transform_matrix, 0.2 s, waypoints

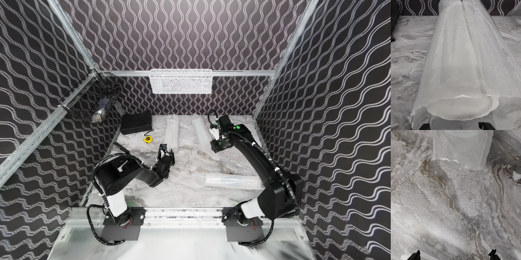R 320 -186 180, 30 15 -94, 42 -91 -1, 56. L 366 125 51, 95 5 -31, 5 -100 0, 45. Camera -55 -60 800, 63 0 -78, 0 -100 0
right matrix: 0.855 0.424 0.298 0.320 0.397 -0.906 0.149 -0.186 0.334 -0.009 -0.943 0.180; gripper: 0.056
left matrix: 0.306 0.051 0.951 0.366 0.014 -0.999 0.049 0.125 0.952 -0.002 -0.306 0.051; gripper: 0.045

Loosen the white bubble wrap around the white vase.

right matrix: 0.855 0.424 0.298 0.320 0.397 -0.905 0.149 -0.186 0.333 -0.009 -0.943 0.180
left matrix: 0.323 0.025 0.946 0.371 -0.001 -1.000 0.027 0.124 0.946 -0.009 -0.323 0.043; gripper: 0.046
